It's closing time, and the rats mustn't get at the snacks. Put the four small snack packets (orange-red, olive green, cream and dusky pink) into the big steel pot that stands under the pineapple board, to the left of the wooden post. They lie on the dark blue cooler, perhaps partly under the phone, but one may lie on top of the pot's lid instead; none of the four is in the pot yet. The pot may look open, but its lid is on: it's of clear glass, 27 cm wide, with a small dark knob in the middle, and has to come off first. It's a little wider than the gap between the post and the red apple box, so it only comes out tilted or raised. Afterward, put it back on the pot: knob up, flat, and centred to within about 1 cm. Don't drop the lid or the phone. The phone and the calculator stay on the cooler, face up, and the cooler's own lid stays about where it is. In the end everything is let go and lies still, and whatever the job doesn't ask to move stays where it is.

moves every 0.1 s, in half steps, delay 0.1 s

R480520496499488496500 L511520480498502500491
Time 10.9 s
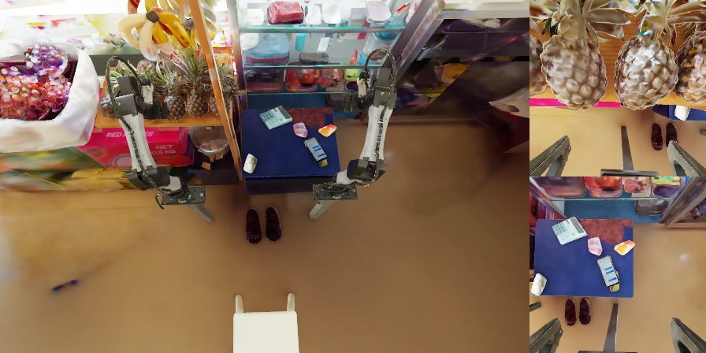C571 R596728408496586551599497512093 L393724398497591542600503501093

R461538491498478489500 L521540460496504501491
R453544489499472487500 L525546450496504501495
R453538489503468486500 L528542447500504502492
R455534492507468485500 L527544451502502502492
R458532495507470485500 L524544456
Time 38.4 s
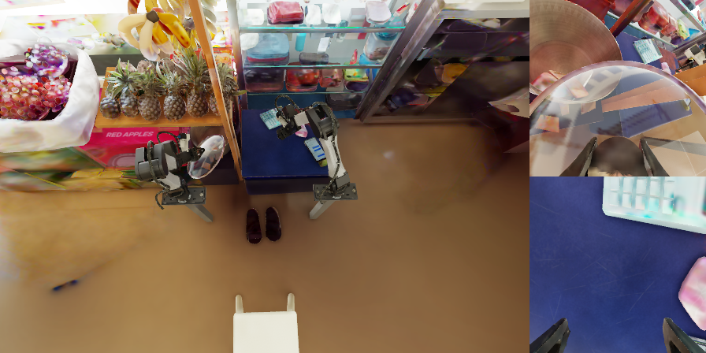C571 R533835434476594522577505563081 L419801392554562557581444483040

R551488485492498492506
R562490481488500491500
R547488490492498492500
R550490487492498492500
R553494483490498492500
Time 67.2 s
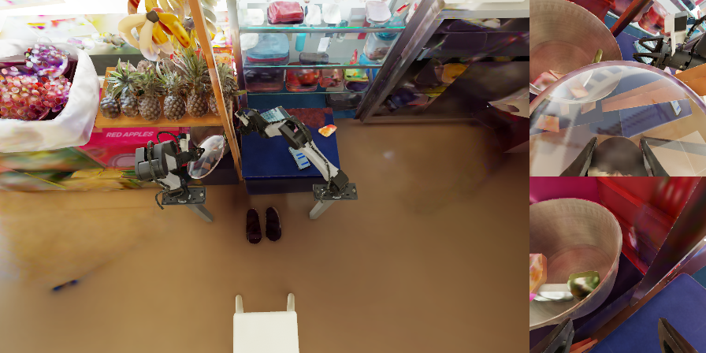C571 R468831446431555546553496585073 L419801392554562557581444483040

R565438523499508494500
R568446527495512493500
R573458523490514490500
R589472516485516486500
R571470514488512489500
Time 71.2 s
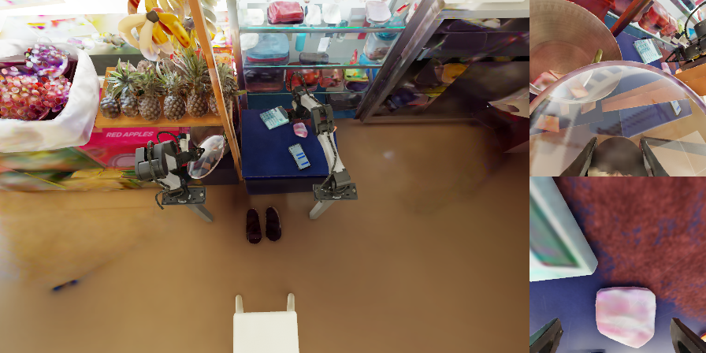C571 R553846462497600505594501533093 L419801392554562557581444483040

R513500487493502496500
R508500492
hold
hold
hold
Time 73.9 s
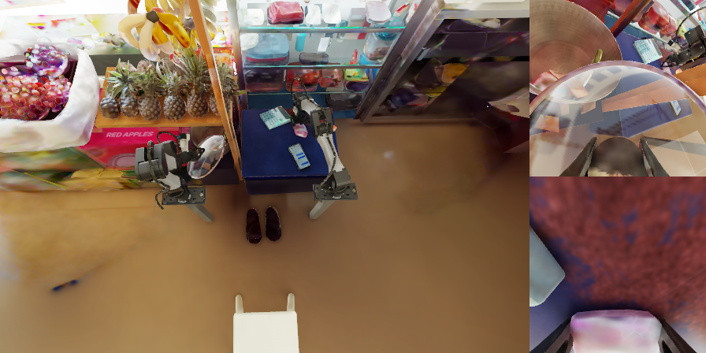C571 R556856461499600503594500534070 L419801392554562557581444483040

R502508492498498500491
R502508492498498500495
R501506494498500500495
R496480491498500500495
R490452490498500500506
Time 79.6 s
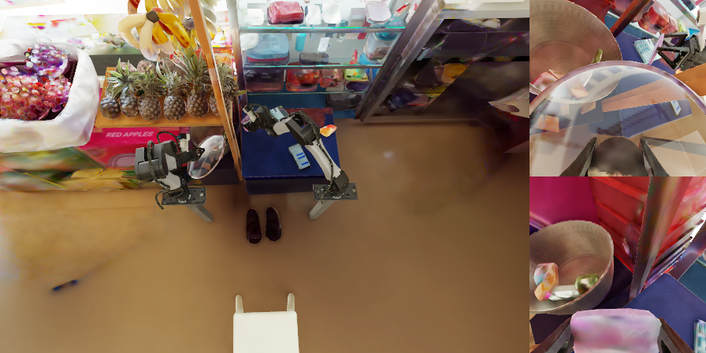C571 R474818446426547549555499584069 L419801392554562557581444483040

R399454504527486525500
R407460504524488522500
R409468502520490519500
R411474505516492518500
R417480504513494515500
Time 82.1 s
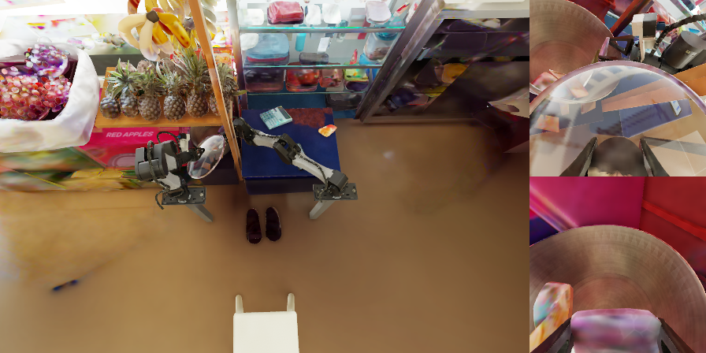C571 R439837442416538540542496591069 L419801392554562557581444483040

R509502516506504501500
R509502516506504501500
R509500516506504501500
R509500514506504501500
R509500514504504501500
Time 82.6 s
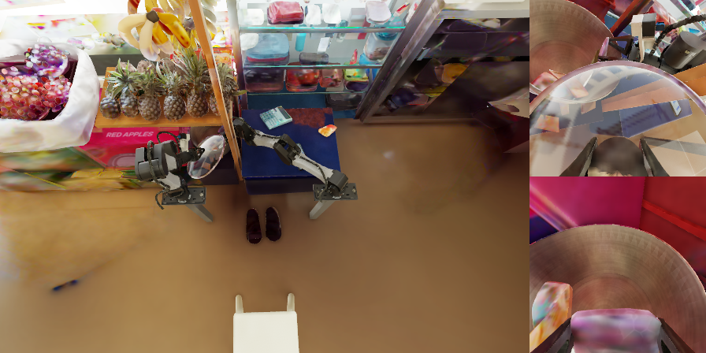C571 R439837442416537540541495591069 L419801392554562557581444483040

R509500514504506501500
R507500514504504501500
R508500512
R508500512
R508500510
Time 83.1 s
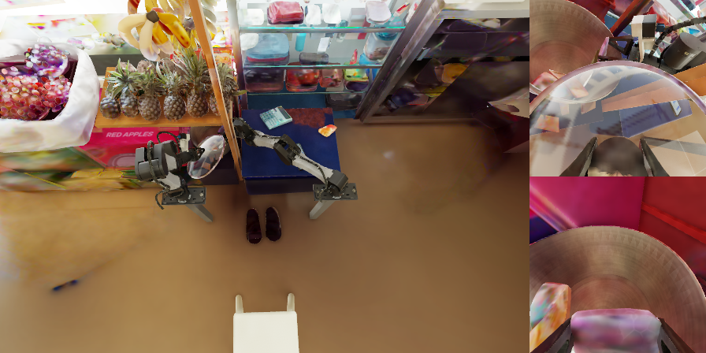C571 R439837442416536541542494591069 L419801392554562557581444483040

R508500510
R506500510
R506500510
R506500508
R506500508
R506500508
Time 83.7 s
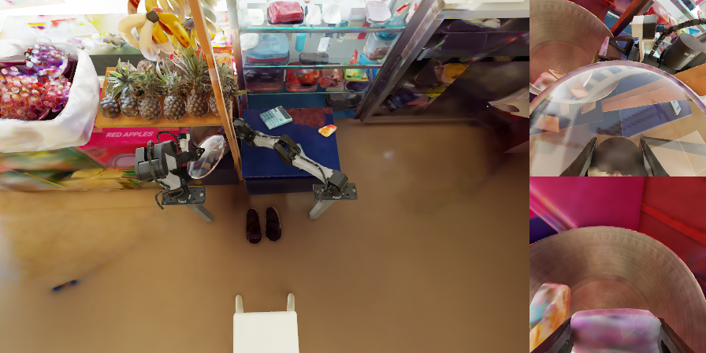C571 R439837442416535541542494591069 L419801392554562557581444483040

R506500508
R506500508
R505500507
R505500507
R505500507
R505500505
R505500505
R505500505
R505500505
R505502505
R505500505
R503500505
R503500505
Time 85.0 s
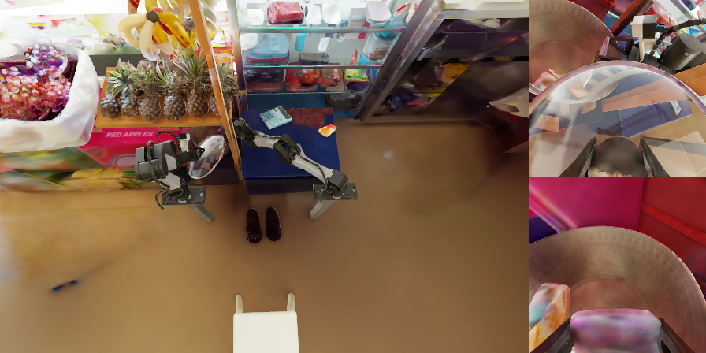C571 R439837442416535541542494591069 L419801392554562557581444483040

R503500505
R503500505
R503500505
R503500505
R503500505
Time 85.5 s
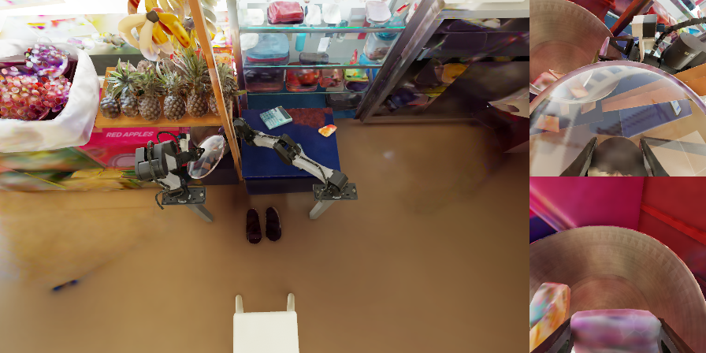C571 R440837442416536541542494591069 L419801392554562557581444483040

R503500505
R503500505
R503500505500502500518
R502500502500502500518
R494500490498498502511
R464498451495486505500
R443498426497478505500
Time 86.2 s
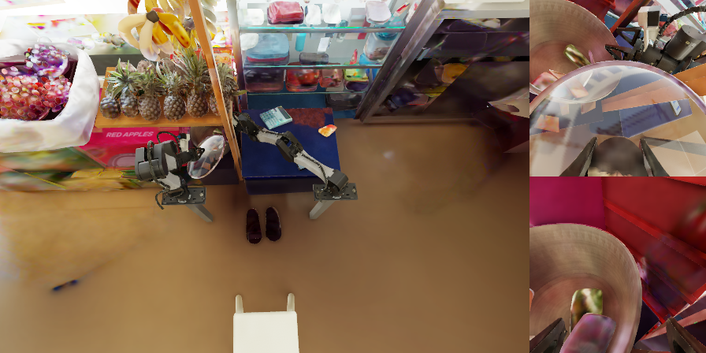C571 R448838454424538552553491584087 L419801392554562557581444483040

R438498420499474506500
R460470434497478505500
R491444459497486503500
R532424485496494501500
R548402505499498504500
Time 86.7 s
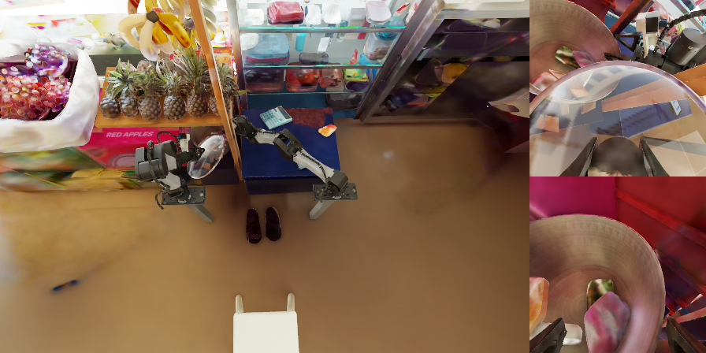C571 R448838447425545548550493586087 L419801392554562557581444483040

R558398517503500507500
R556400523504502509500
R551410520504500509500
R518422510508496512500
R517428506506496512500
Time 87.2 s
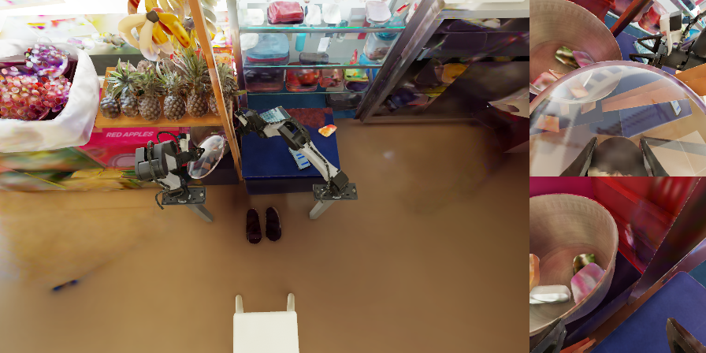C571 R467832448434557549556494583087 L419801392554562557581444483040

R528434504503496507500
R546434504499498504500
R524430512504496509500
R529436515502502511500
R535448510498506510500
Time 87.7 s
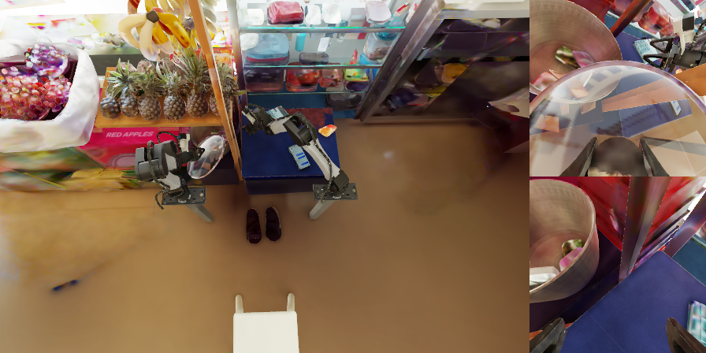C571 R480829449440563550560494580087 L419801392554562557581444483040

R551458503492510506500
R556462508490518510500
R560462516489526514500
R544464516492524517500
R542468515490526518500
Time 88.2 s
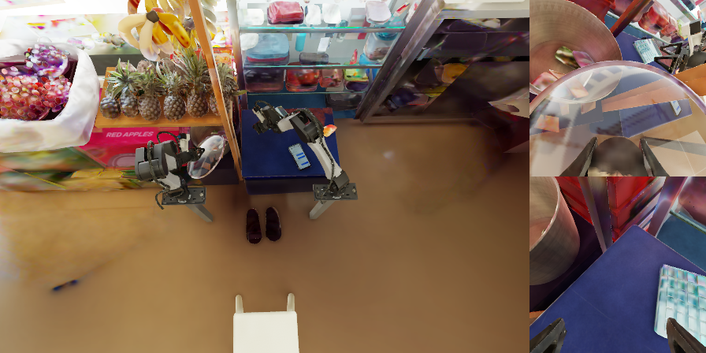C571 R495830449450570551569497572087 L419801392554562557581444483040

R542472514489528520500
R534468514492524519500
R539470517490526518500
R545470520490530518500
R535470518492526519500
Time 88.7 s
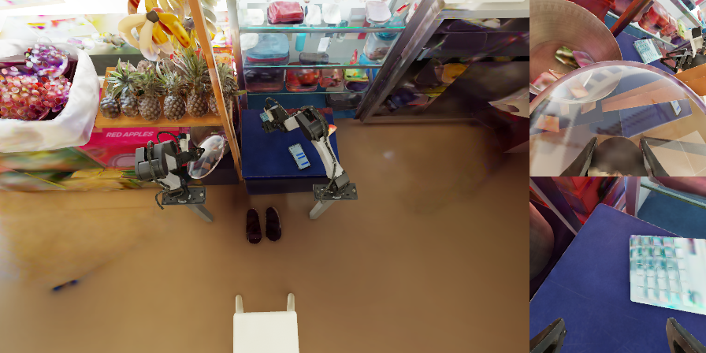C571 R509832449460575552582504557087 L419801392554562557581444483040

R541474517490528518500
R546478516490530518500
R536476514492524517500
R544478516490528516500
R547480519490530516500
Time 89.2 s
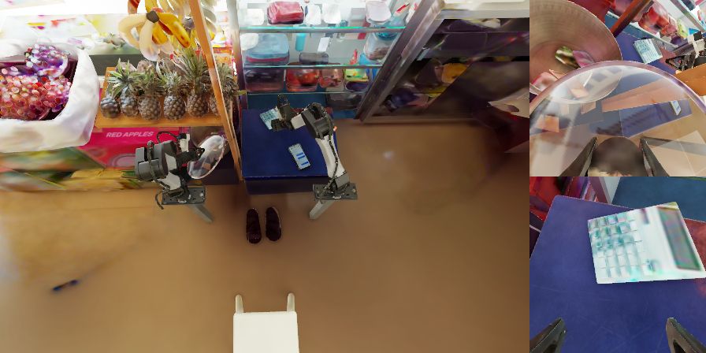C571 R524834450471581551592510537087 L419801392554562557581444483040

R537478517492526517500
R543482518491528514500
R547484517489530514500
R537482517493526515500
R545482518491528514500
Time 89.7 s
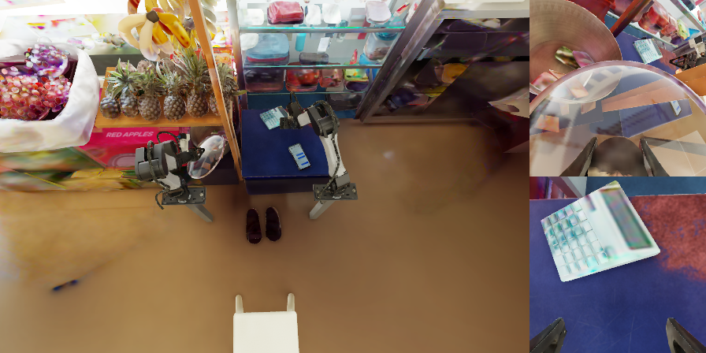C571 R537836451480586547598513518087 L419801392554562557581444483040

R549484519491530514500
R539482519493526515500
R544484524493528515500
R545484527491530514500
R535482528495526513500
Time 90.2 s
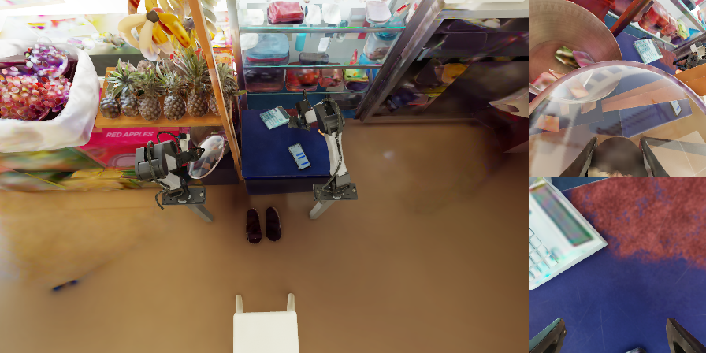C571 R551838451489591540599514497087 L419801392554562557581444483040

R542488530493530513500
R548498523489532512500
R540500521491526512500
R549510519487530511500
R556522508483532511500
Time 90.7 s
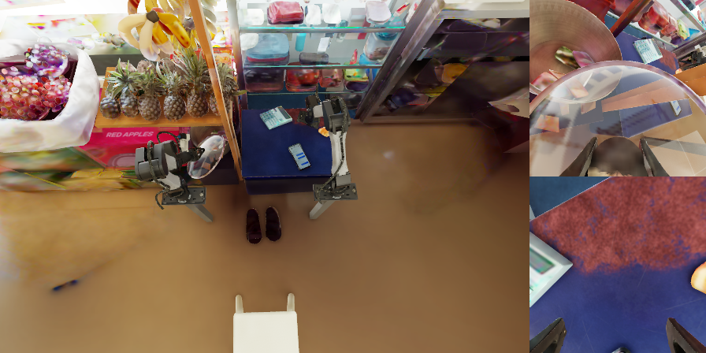C571 R564836455495593535596514476087 L419801392554562557581444483040

R544526506484526509500
R551532503482528508500
R555534502479530510500
R544530504484528509500
R553530502482530508500
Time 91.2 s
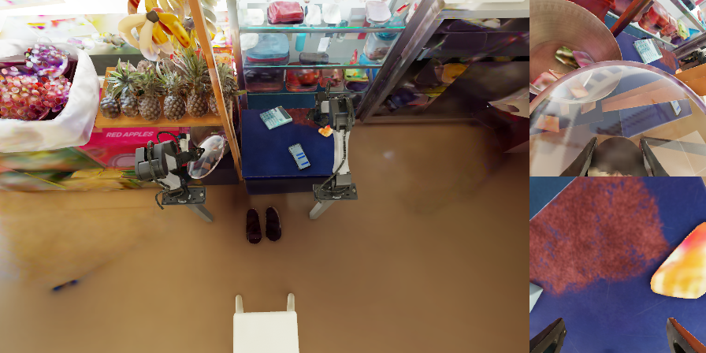C571 R578838457501597526589511456087 L419801392554562557581444483040

R557532501479532510500
R545530502484528509500
R551532499482530508500
R548532494482530508500
R543532499482528508500
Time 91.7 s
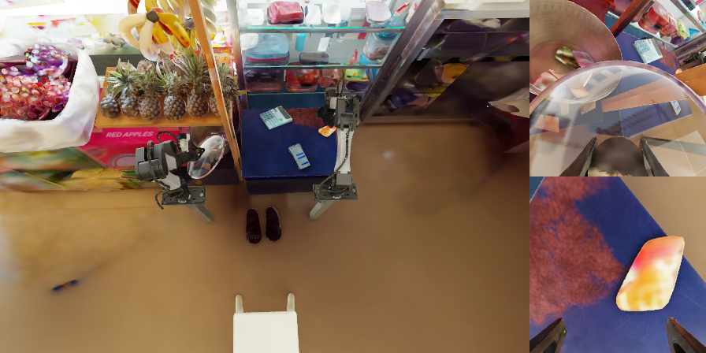C571 R592841459504599516579506439087 L419801392554562557581444483040

R526528496486520509500
R518526494488518510500
R512526494488516508500
R511526498490516508500
R510526500492514508500
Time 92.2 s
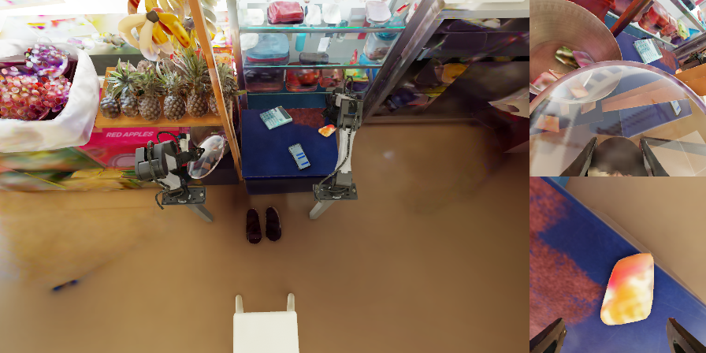C571 R601843460505600507570502429087 L419801392554562557581444483040

R509526496492512508500
R507524497494512507500
R502524498494510507500
R502524500494510507500
R503524503496510507500
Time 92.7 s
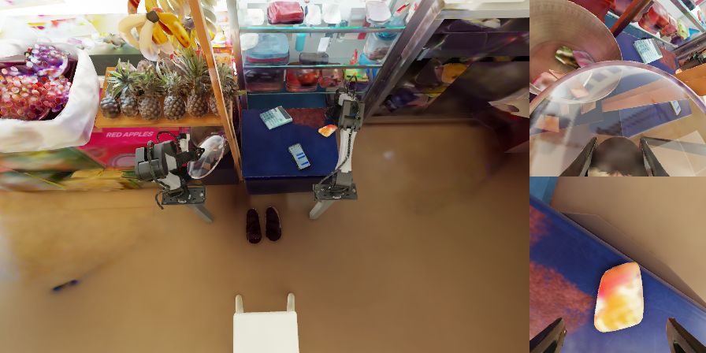C571 R605844460505600503566499425087 L419801392554562557581444483040

R500524500496508507500
R492522498496506507500
R487522501499504506500
R485522503501504506500
R485522503501504506500
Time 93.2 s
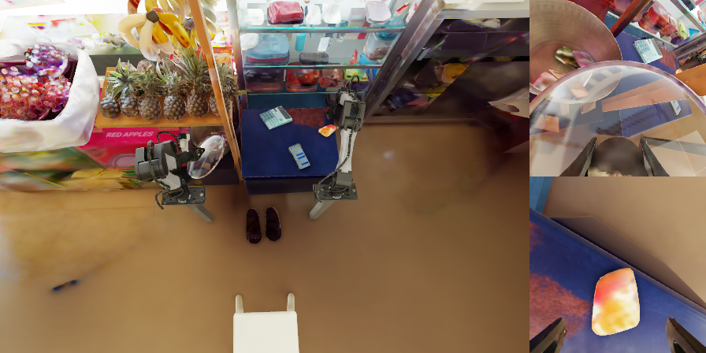C571 R607844460505600501564497423087 L419801392554562557581444483040

R485520503501502506500
R485518505501502506500
R488510506503502507500
R492502508503502505500
R494498509
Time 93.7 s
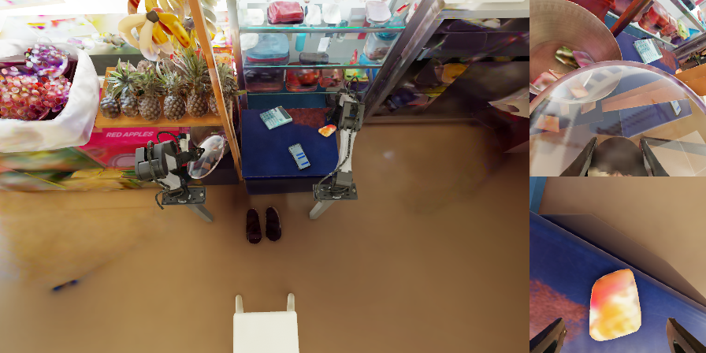C571 R606847459503600499562497422087 L419801392554562557581444483040

R496498507
R497500503
hold
hold
hold
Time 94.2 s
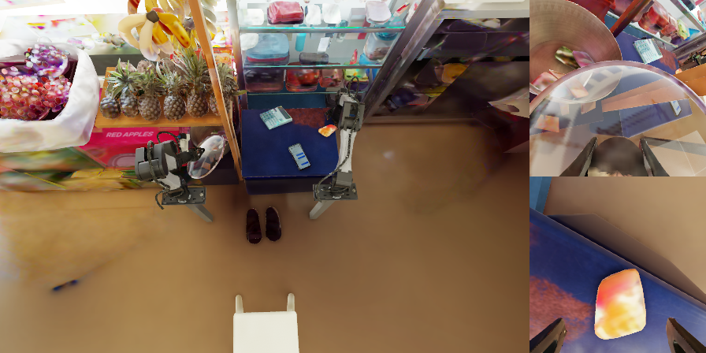C571 R606846460502600501562499421087 L419801392554562557581444483040

hold
R497520493500498500495
R496540489500500500495
R497554487498500500491
R495560485496500499493
R496548489
